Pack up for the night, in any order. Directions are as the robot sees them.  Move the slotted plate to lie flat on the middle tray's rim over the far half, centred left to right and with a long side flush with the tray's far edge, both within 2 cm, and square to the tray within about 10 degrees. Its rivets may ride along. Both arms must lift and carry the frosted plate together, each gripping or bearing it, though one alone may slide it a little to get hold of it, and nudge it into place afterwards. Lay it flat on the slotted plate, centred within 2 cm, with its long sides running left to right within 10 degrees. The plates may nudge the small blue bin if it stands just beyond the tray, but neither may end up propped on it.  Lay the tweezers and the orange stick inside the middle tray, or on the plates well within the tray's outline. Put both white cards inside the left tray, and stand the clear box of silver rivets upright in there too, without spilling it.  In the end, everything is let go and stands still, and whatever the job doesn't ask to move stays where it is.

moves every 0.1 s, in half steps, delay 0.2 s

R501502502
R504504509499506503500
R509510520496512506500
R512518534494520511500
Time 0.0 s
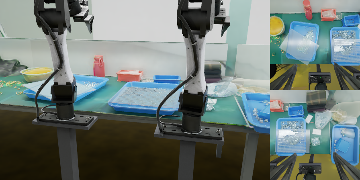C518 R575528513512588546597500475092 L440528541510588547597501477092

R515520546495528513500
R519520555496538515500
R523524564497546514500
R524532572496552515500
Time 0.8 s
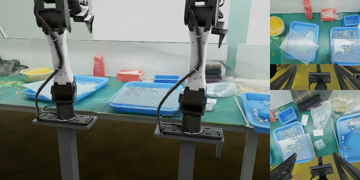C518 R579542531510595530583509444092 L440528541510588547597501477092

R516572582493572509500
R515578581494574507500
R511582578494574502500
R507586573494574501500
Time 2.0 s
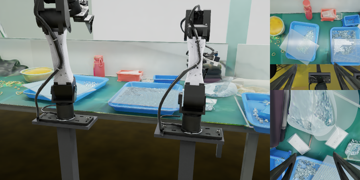C518 R578588560517598498509497400092 L440528541510588547597501477092

R505520522504524489500
R507508517505516491500
R507502512506510493500
R507498512504506494500
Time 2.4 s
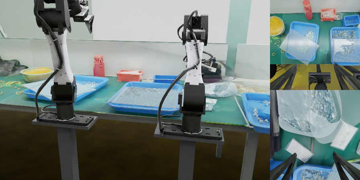C518 R578593562520598496496496400092 L440528541510588547597501477092

R506500508502506495500
R506500508502504495500
R505500507502504495500
R502500506
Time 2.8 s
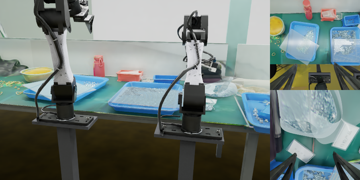C518 R578593562520598497495498400092 L440528541510588547597501477092

R502500506
R500500504
R501500502
hold
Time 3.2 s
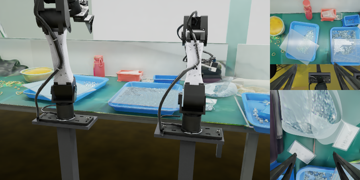C518 R579593563522598497494498400092 L440528541510588547597501477092

hold
R500502500500500500495
R499506498500500500495
R499508498500502500494
R498512496498504501494
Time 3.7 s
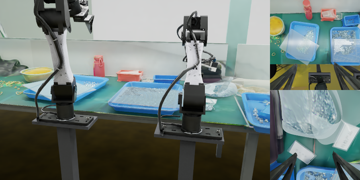C518 R579593563522597497494499400087 L440528541510588547597501477092

R498514494498504501494
R499516494498504501494
R499516494498504501494
R499520492496502500494
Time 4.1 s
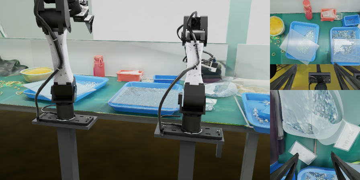C518 R579594564522597498492500400079 L440528541510588547597501477092

R496534486494502501494
R497546482494502501494
R495540478494502501494
R495538478492502501494
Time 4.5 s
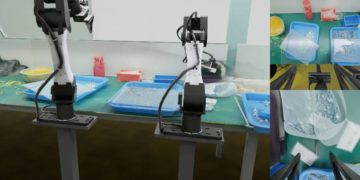C518 R579596565523597499491501400070 L440528541510588547597501477092

R497534484494500502494
R498534486496500502494
R497536482494500502494
R497532484493500503494
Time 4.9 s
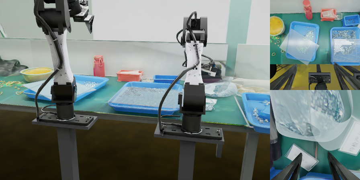C518 R579600564523597499490501401061 L440528541510588547597501477092

R497528488492500501494
R499530492494500502494
R500522496496500502494
R499512498498500501494
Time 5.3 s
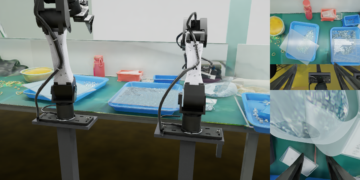C518 R579604563523597497490499401052 L440528541510588547597501477092

R500512500496500502494
R500512500498500501494
R499512498498500501494
R498512494496500502494
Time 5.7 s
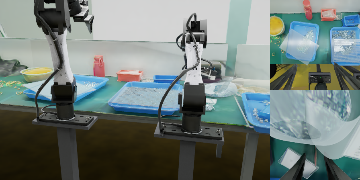C518 R579604564523597497490499400042 L440528541510588547597501477092

R498512494497500503494
R498512494497500503494
R498512494497500503494
R498512496499500503494
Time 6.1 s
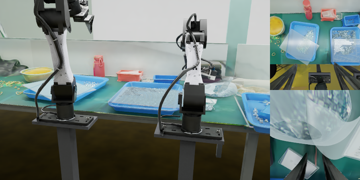C518 R579604564523597497490499400033 L440528541510588547597501477092

R498512496499500503494
R498512494497500503494
R497512493497500503494
R496512495497500503494
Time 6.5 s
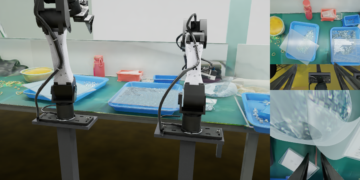C518 R579604564524597497490500400024 L440528541510588547597501477092

R497512493497500503494
R497512493497500503494
R497512493497500503494
R496510491497500503494
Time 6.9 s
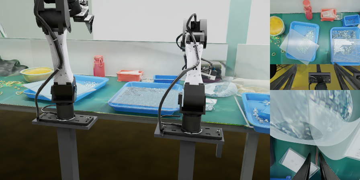C518 R579604565524597498490500400016 L440528541510588547597501477092

R496510491494500502495
R495510489494500502495
R496510491
R497510488
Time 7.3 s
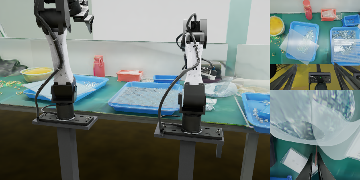C518 R579604565524597499490502401006 L440528541510588547597501477092

R496510486494500502500
R496510486494500502500
R496510486494500502500
R496510486494500501500
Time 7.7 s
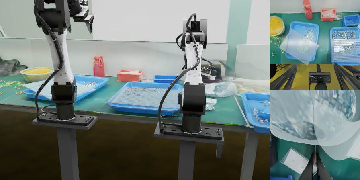C518 R579604566524597499490502401005 L440528541510588547597501477092

R496510486494500501500
R498510486494500501500
R498510486494500502500
R496510486494500502500
R496510486494500502500
R496510486494500501500
R496510486494500501500
R498510486494500501500
R498510486494500502500
R496510486494500502500
R496510486494500502500
R496510486494500501500
R499502492494500501500
R498492496494500501500
R489478500
R481466506
R473446509
R470426515508500499500
R449402524514496496500
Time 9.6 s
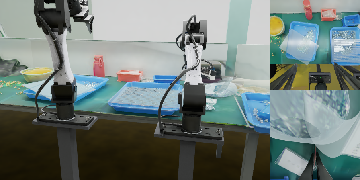C518 R577604562521597491490493401005 L440528541510588547597501477092

R433386526517494495500
R419396528521492493500
R414408532524492494500
R418412531526494495500
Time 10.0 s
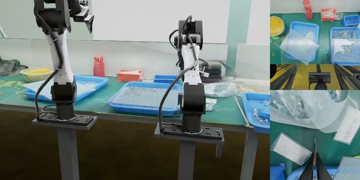C518 R566599562520597488495489401005 L440528541510588547597501477092

R419414530525494502500
R398424531525490507500
R378440530524486511500
R360454529524486516500
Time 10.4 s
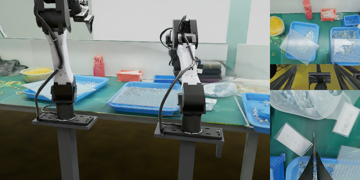C518 R558596562528596491497491400004 L440528541510588547597501477092

R407454522521492508500
R450474515517498504500
R470496517517502499500
R482504510514502498500
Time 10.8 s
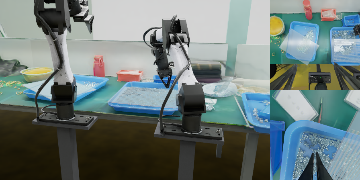C518 R541599564522598496505495400004 L440528541510588547597501477092

R490502507512500497500
R495490509512500497500
R495494509508500499500
R496494511506500499500
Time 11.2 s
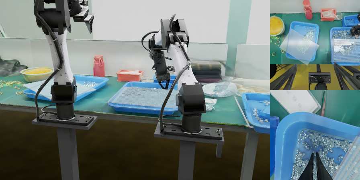C518 R540603564522597499504498400004 L440528541510588547597501477092

R494494511506500499500
R494494511506500499516
R494494511506500499516
R496494506504500498508
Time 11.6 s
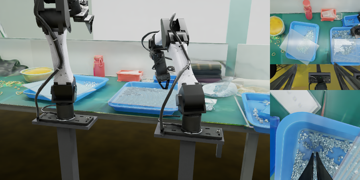C518 R540603566522597501504500400016 L440528541510588547597501477092

R496494500
R496494500
R496494500
R494480507
R494464511
R496440515
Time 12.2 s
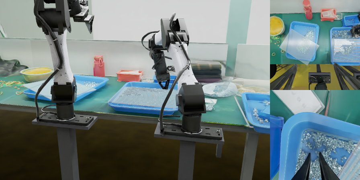C518 R540603566522597501504500400020 L440528541510588547597501477092

R496414521508500499500
R499402522515500500500
R502404519519500498500
R503422512516500497500
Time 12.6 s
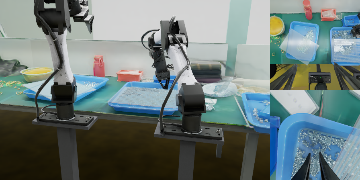C518 R540598564522597495504494400020 L440528541510588547597501477092

R503424516519500498500
R502424521522500499500
R502424521521500498500
R502424519519500498500
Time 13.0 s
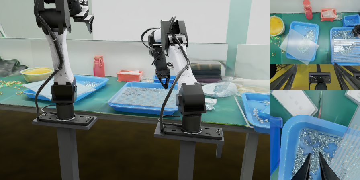C518 R540598563522597493504492400020 L440528541510588547597501477092

R502424521521500498500
R502428521521500498500
R502438519519500498500
R502460514512500497500
R502486506
